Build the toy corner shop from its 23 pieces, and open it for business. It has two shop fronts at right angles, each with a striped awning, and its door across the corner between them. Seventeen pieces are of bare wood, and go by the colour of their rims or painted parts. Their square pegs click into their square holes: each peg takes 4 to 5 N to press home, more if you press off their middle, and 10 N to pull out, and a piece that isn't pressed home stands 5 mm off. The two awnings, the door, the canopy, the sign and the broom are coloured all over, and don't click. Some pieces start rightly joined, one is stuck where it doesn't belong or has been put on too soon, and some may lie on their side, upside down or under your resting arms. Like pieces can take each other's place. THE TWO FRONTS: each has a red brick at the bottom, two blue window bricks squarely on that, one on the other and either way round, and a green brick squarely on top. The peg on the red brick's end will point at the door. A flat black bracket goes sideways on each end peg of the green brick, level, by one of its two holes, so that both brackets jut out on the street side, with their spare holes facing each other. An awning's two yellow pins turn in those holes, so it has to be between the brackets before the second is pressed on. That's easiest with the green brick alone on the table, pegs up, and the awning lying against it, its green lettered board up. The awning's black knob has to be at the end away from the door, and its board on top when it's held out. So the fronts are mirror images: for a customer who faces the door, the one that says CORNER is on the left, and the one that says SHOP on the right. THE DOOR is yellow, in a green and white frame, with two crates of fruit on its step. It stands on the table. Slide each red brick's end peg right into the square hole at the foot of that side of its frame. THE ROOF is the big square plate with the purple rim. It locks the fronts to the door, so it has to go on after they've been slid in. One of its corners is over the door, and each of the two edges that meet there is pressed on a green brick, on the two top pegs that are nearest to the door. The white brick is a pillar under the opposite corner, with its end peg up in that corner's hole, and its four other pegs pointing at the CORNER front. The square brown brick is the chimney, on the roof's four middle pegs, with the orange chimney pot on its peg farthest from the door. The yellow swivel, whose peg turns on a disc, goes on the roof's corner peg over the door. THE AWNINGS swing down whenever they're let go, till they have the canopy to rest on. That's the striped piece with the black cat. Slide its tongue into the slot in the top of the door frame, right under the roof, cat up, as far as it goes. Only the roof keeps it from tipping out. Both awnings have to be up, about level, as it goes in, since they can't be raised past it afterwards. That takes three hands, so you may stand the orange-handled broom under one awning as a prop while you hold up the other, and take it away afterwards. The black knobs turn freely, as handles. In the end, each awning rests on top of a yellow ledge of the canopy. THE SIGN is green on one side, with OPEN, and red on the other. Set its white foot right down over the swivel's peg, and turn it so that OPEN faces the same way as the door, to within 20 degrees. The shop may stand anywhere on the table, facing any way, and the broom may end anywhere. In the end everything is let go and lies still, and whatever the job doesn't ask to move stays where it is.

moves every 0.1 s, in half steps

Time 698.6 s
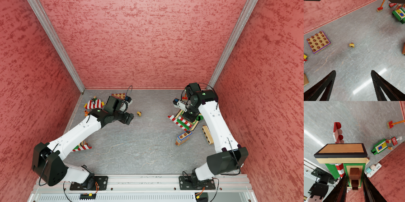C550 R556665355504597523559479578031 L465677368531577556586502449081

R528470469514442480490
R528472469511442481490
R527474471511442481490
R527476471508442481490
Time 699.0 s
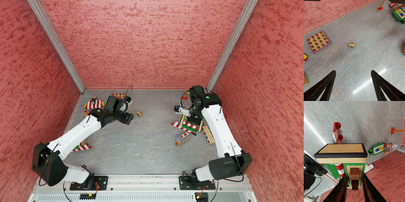C550 R561666351508597523534476591031 L465677368531577556586502449081

R527480468507442482490
R526484469505442481490
R525488466503442481490
R523490467501442483490
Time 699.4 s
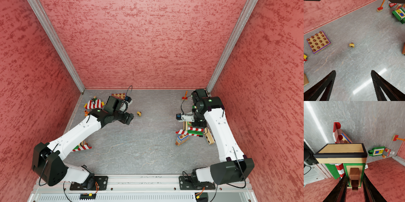C550 R566668347512597520507479597031 L465677368531577556586502449081

R521496468500442484490
R521500468497442485490
R518506468495442488490
R517508470495444488490
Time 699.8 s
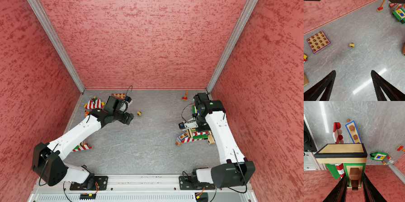C550 R569672342515598514480489597031 L465677368531577556586502449081

R514516470492444491490
R510520472491446492490
R505508481495460496490
R495506491500468497490
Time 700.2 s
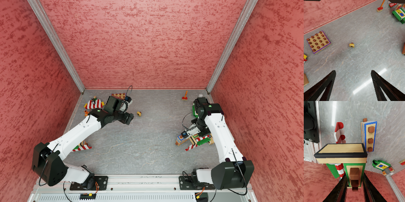C550 R571678338517598507459501591031 L465677368531577556586502449081

R488506498503476500490
R486512498502480501490
R484508500503484503490
R485502506506488502490
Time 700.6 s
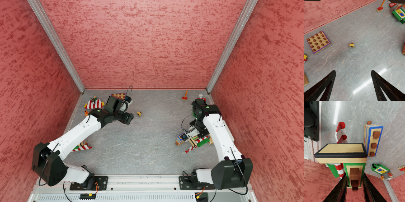C550 R570682337517598504453504588031 L465677368531577556586502449081

R482500509507492504490
R481498510507494504490
R481498510507496504490
R482498509507498504490
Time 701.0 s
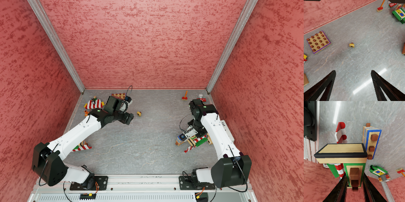C550 R568684339517598504450505586031 L465677368531577556586502449081

R485496506507498504490
R487492503507500504490
R492490501509500502490
R493488499509500502490
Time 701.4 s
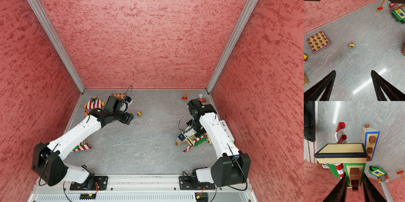C550 R567685339517598505449505586031 L465677368531577556586502449081

R494488501507500504490
R494486501507500504490
R494486501509500505490
R494486501509500505490
R496486499509500505490
R494486498507500504490
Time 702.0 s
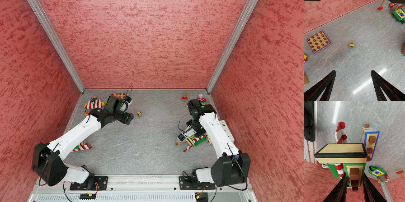C550 R567685340517598505449505586031 L465677368531577556586502449081

R494486498507500504490
R494486498507500504490
R494486498507500504490
R494486498507500504490
R482492506507500504490
R469498513507498504490
R458502519507498504490
R460508524506500505490
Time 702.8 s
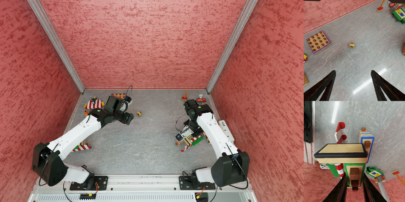C550 R563686341517598506447504585031 L465677368531577556586502449081

R472506521505502504490
R475502521506502502490
R476500519507502504490
R476500519507500504490
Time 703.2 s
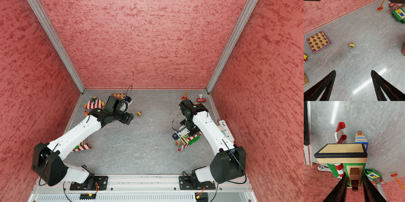C550 R559688343517598506447504585031 L465677368531577556586502449081

R482498519507502504490
R484500516505502504490
R487504513
R488502511
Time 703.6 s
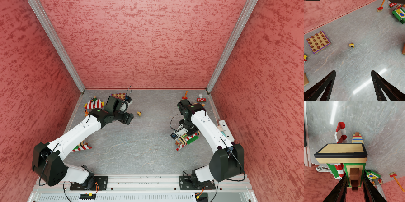C550 R557689344517598507448503585031 L465677368531577556586502449081

R491504508
R493506505
R495506503
R496504502
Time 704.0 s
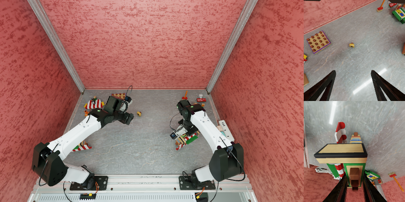C550 R557690345516598508448502585031 L465677368531577556586502449081

R495500503
R496500502
R496498502
R496500502
R494500501
R496500502
R497500500
R496500499
R496498499
R497498500
R496498502
R496498502
R494498501
R496498502
R496498502
R496498502
R497498500
R496498502
R497498500
R497498500
R497498500
R497498500
R497498500
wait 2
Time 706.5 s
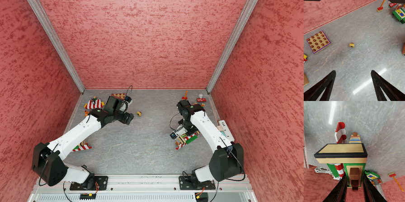C550 R557690345516598508448501585031 L465677368531577556586502449081

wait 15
R499500502
R497502500
hold
hold
hold
hold
hold
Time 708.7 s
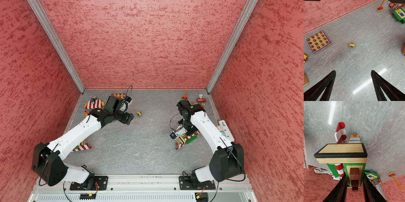C550 R557690345515598509448501585031 L465677368531577556586502449081

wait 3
R500502500
R500504500
R500506500
R500506500
hold
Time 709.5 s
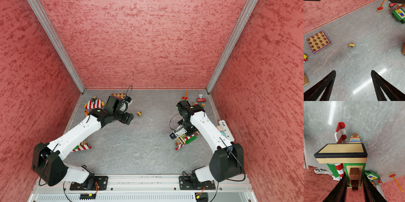C550 R556691345516598508448501585031 L465677368531577556586502449081

hold
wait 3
R501502498
R501504498498498499490
R501506498
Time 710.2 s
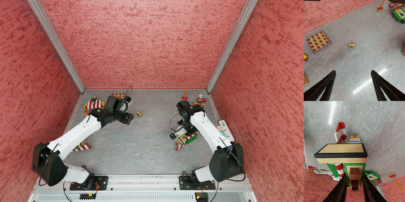C550 R556691345516598508448501585031 L465677368531577556586502449081

R500504500
R500504500
R500504500
R500506500
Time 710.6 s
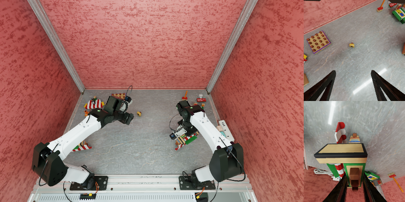C550 R556692345516598509448501585031 L465677368531577556586502449081

R500508500500498500490
R500508500
R500508500
R500504500
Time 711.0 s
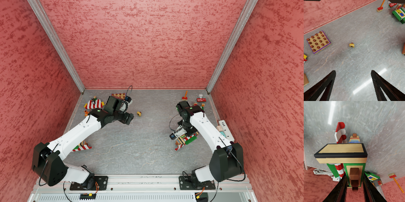C550 R556692345516598509448501585031 L465677368531577556586502449081

R500504500
R500504500
R500504500
R500504500
R500504500
R500504500
R500504500
R500504500
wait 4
R499516492494500501490
R498530483487500500490
R498538475482500500490
R496546468476500501490
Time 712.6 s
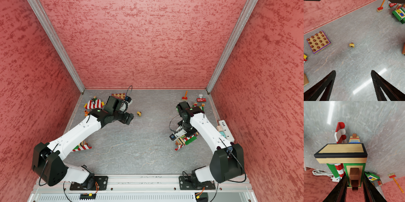C550 R556694345515598510448500585031 L465677368531577556586502449081

R496550458470500501490
R494556451465500502490
R496556452465500502490
R494552454466500503490
R494548454466500503490
R494548454466500503490
R497534466476500504490
R497520479485500503490
R498508490493500502490
R500498500500500500490
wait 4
R500500500497500500514
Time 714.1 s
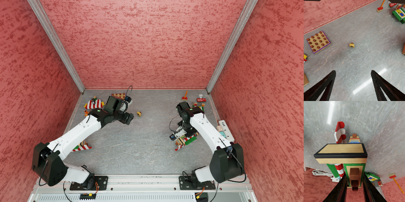C550 R556694345515598510447500585032 L465677368531577556586502449081

R500500500497500500506
hold
R500496500
R500494500
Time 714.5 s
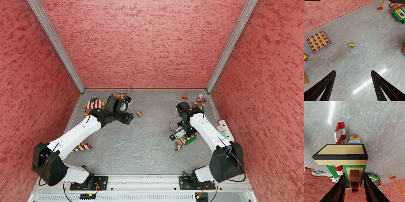C550 R556695345515598509447501585037 L465677368531577556586502449081

R500494500
R500494500
R495464496 L490506528501492498500
R492434494 L481512557501484498500
R492432494 L483514558503484500500
R492446491503512503500 L482514571504480498506
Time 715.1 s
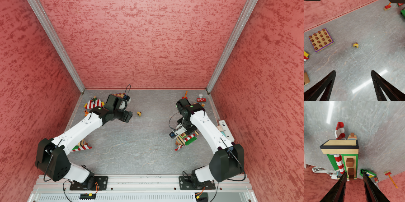C550 R555688346514598511446498584037 L462681373527579556589502454083

R497466485502522504500 L482506578508478496506
R497468485504530508500 L473502595512472495500
R496468492505526507500 L481498576511478496500
R497468495509528508500 L478502573509478495500
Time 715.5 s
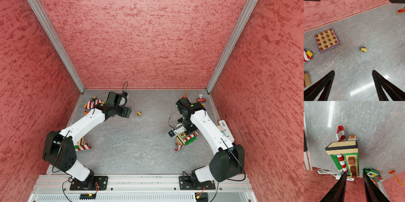C550 R555686345514599509455498589037 L457685383520578559593503464087

R497470495511532509500 L474502575509478495500
R495470496514536512500 L464508590512474495500
R495470496512528510500 L472506571510480498500
R497470497513530513500 L472510568510480498506
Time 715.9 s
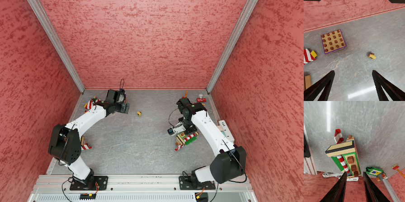C550 R554685344512599511466494594037 L452688392514577562597503474088

R496472499513532513500 L470508571511480496506
R494470501514536514500 L458514585511474496500
R497472500514530512500 L465510567508478496500
R497472503514532512500 L465514564510480498500
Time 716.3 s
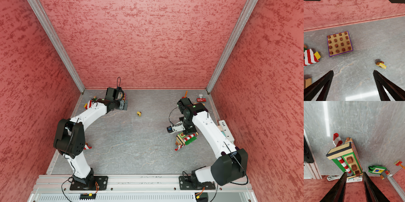C550 R553683344509599512478490597037 L446692401508576564599503484092

R496474505514534514500 L463514566510480498500
R496474505516538516500 L454520577511476496500
R498474506514532514500 L463516563510480498500
R498474506514532514500 L460520558510480498500
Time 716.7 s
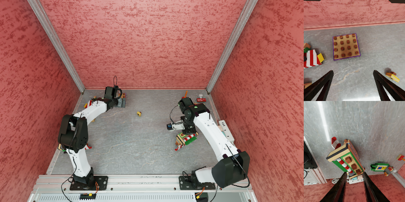C550 R553682344506599515492486599037 L439697409502575566600502494092

R498476506514534514500 L459522562510480498500
R495476506514538517500 L450526573511478499500
R495474506516544518500 L447536573510478498500
R496474505515544520500 L453538565508480499500
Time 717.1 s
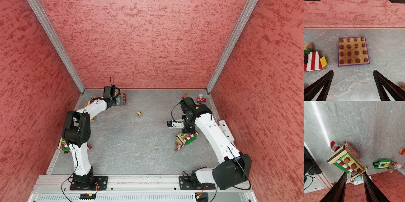C550 R552680344504598517508482598037 L432703417496574567600502504092

R496476505513542519500 L468530557508484499500
R496478505513544522500 L482522553508490499500
R496478505513544522500 L490518546508494499500
R496478505513540519500 L495514540508496499500
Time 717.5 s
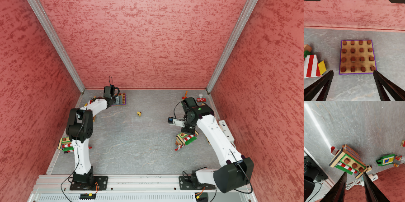C550 R552679344500598520527480594037 L429708423494573568600502508092

R495476506513544522500 L494508529506496499500
R492476506514550524500 L498504522506496499500
R492476506514554527500 L497498519506498499500
R494474508514556530500 L497498516
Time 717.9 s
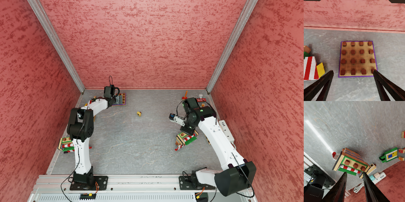C550 R551678344496597524547481586037 L428709424493572569600501508092

R495476509515554528500 L497500516
R495478509514550527500 L498502514
R492486509512538520500 L498502514
R494492511510526516500 L498502514
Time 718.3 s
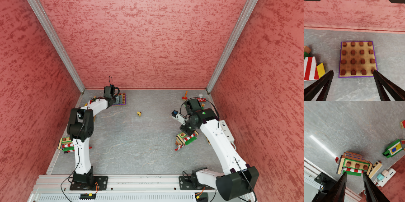C550 R551677344493596527565484575037 L428709424493572569600501508092

R495500512510518513500 L498502514
R497498510509514510500 L498502514
R498490512512512507500 L498502512
R497482513512510507500 L498502509
